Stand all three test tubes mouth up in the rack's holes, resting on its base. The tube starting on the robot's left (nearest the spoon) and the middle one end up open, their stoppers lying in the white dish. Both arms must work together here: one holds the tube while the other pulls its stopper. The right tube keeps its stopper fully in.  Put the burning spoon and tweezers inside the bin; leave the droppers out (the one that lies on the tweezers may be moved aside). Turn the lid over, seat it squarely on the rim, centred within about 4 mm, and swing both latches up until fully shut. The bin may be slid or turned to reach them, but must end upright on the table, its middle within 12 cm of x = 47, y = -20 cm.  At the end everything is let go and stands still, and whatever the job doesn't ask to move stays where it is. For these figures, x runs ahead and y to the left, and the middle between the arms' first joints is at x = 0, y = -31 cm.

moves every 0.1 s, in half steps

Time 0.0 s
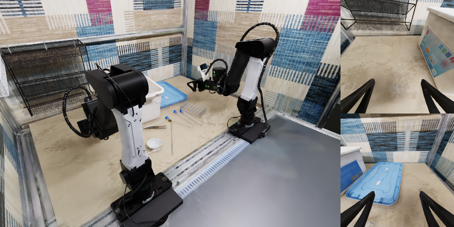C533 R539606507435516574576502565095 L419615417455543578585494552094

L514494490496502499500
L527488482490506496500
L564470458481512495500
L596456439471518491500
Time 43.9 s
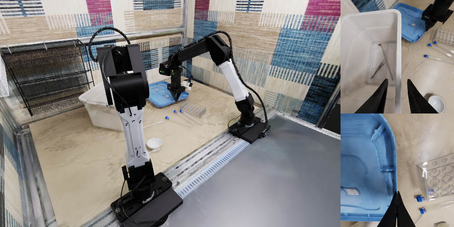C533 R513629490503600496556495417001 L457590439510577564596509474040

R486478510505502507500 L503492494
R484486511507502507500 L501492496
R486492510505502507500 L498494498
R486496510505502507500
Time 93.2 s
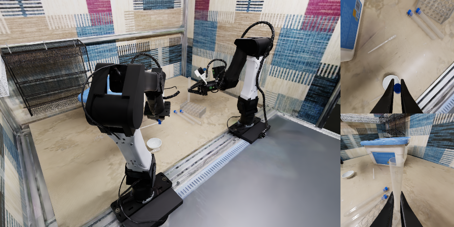C533 R529609485402518497498505600013 L491611410506591542600498491014

R500488500513496506490 L456578422460484507490
R500490498510496504490 L466562437466486506490
R501492496508496503490 L480544452473490506490
R501494496506496503490 L486530463477494504490
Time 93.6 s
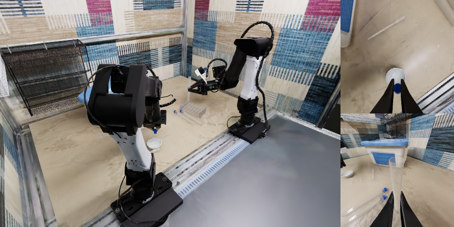C533 R529608485401517496497502600013 L487618404502594534600500496014

R501494496506496503490 L491522468481494503490
R500496498 L491520468481496503490
L491520468481496503490
L491520468483496503490
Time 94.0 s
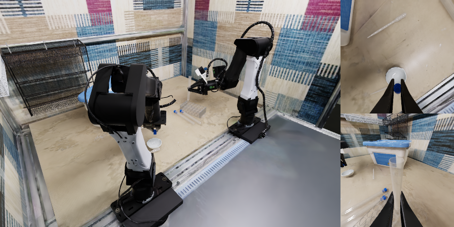C533 R529607484401516495495500600013 L487619403501595531600500497014

L493516472486496502490
L493512479490496500490
L496508487492498501490
L499504494
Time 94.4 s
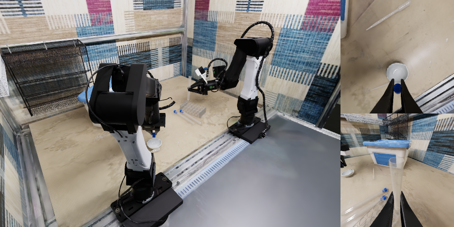C533 R529607484401516495495500600013 L486621400500597526600501499014

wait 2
L501496504
L501496504
L501496504
L501496504
L501496504
L501496504
L501496504
L501496504
R500506500 L501512506
R500510500 L498526510
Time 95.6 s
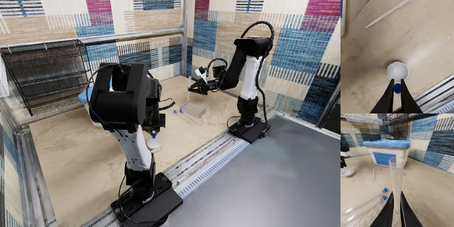C533 R529607484401516495495500600013 L486621400500597526600501499014

R500514500 L498546512
R500514500 L498562510500498500490
R500514500 L497560508
R500516498 L498550512
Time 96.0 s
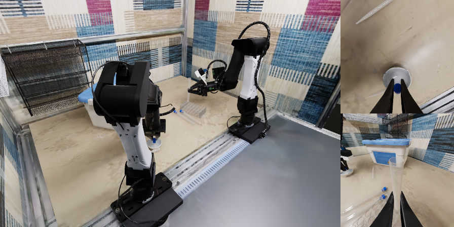C533 R529610485401516495495501600013 L486629401500597524600501499014

R503518496 L498530512
R503518496 L498518510
R503522496 L497510504
R503530496 L496510499
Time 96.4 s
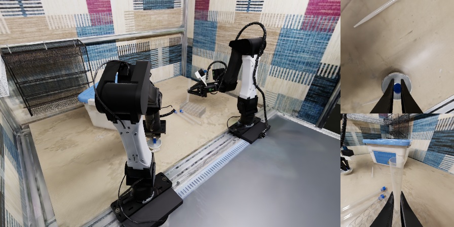C533 R529610485401514494493497600013 L486630403500596527600500499014

R503536494495504495490 L497510495
R505544495491506494490 L495510493
R505548497487506492490 L497510493496500499514
R505552497486506489490 L499508496498500500511
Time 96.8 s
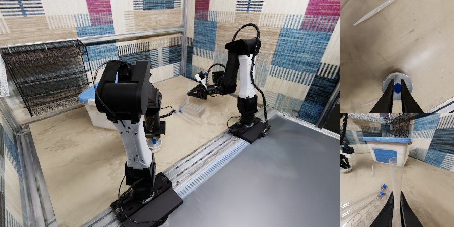C533 R529615484401514494493498600013 L486631402500597526600501500020

R502528498493506495490 L500504498498502500509
R502512500498504498490
R502508500 L502482498
R500506500 L502462498
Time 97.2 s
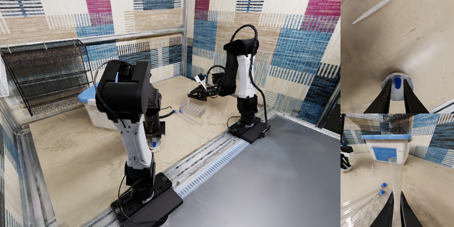C533 R529617484401515494494500600013 L486632402499597525600501500025

R500504500 L502434500504502499500
R500506500 L505408509512504498500
R500506500 L513384518533512495500
R500504500 L521374520548522494500
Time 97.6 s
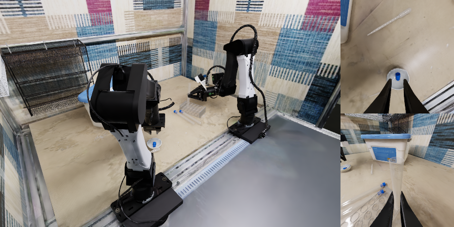C533 R529617484401515495495500600013 L486620404501594535600500498025

L529360523564530491506
L533350530575536490506
L533364530571536490507
L533382530564534493500
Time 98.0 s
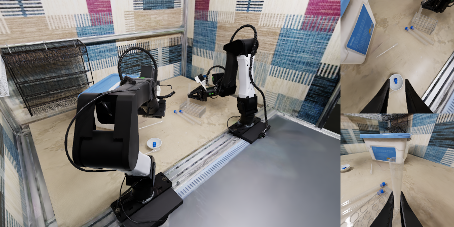C533 R529618485401516496496500600013 L489599407511576564599499484032

L528412527550526494500
L525430522539522495500
L519450517527516496500
L514462515521510497500
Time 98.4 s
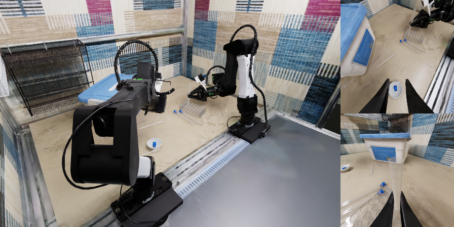C533 R529618485401516496496500600013 L491592409518566573597500476033

L512470512516508499500
L510472510514506498500
L511472508512506498500
L511472508512506498500
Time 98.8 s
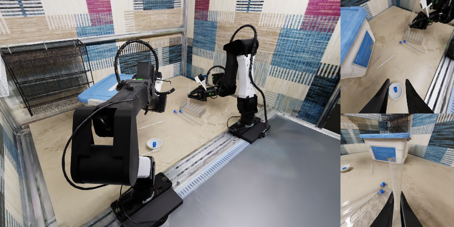C533 R529618485401516496496500600013 L491591410518565574597501475033

L509476508511504498500
L505480507509504497500
L503488505506502499500
L502492502
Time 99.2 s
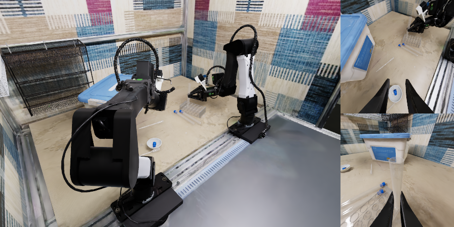C533 R529618485401516496496500600013 L492589410520562576596501474033

L502494500
L498498500
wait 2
R500500500500500500515
R500500500500500500515
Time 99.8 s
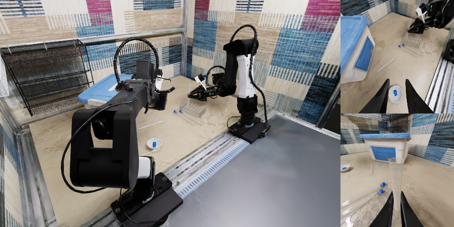C533 R529618485401516496496500600020 L492588410520561577596501474033

R500500500500500500513
hold
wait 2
R520496501
R538492502
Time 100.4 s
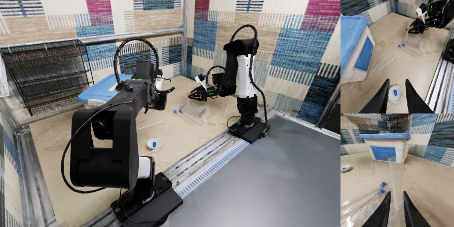C533 R531617485401516496497501600027 L492588410520561577596501474033

R558488496499502496500
R563486486497502493500
R549492460489514484500
R537504439480526474500
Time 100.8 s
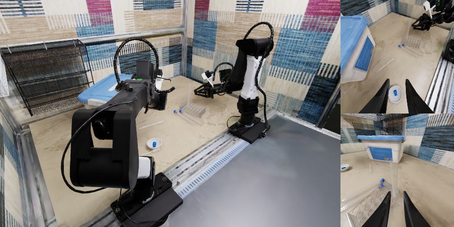C533 R540612484402519505504499600027 L492588410520561577596501474033

R529514414467550456500
R527516411457572440500
R516534419443582419500
R515570438423592402500
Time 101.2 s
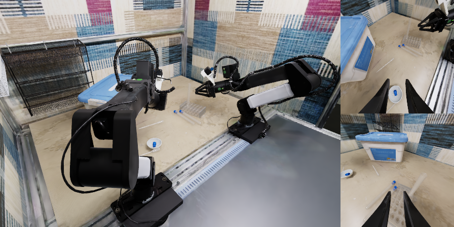C533 R536604465409536519521503598027 L492588410520561577596501474033

R502614462408594375500
R495610481420590363500
R482588497436580365500
R476564496446568377500
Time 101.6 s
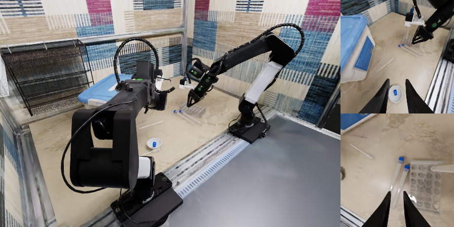C533 R527620458461592509557516580027 L492589410520561576596501474033

R482538485452552401500
R487522471456540415500
R512516466465526433500
R524510466471518446500
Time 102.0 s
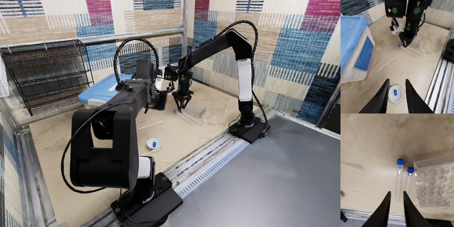C533 R519625458497600495576505565027 L492588410520561576596501474033

R534502469480510462500
R530498477486506475500
R525498484491502482500
R518498487494500487500
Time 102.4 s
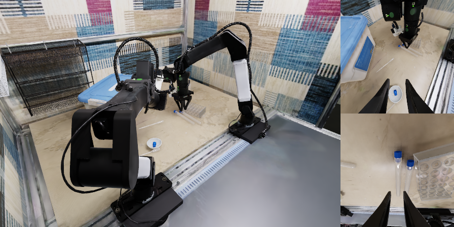C533 R521625456506599490579501562027 L492588410520561576596501474033

R514500490496498489500
R510500491495498491500
R507502493495498493500
R507500495
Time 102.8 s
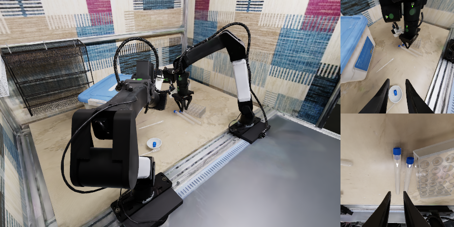C533 R522625455509599488579500562027 L492588410520561576596501474033

R505500497
hold
hold
hold
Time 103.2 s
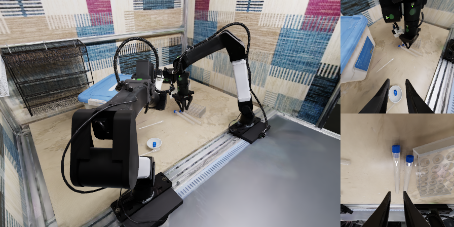C533 R523625454511599487579499562027 L492588410520561576596501474033

hold
R496518499
R494538497
R494556497
R498570498
R498564498
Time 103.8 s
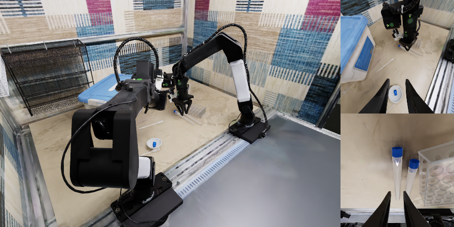C533 R523632454512598487578499562027 L492588410520561576596501474033

R496554501
R494534501
R496520501
R498512500
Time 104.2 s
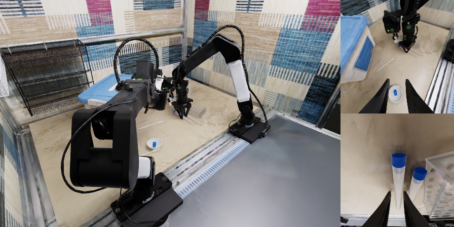C533 R522636454511599487578500562027 L492588410520561576596501474033

R502510498
R504510499
R504510499
R504508499
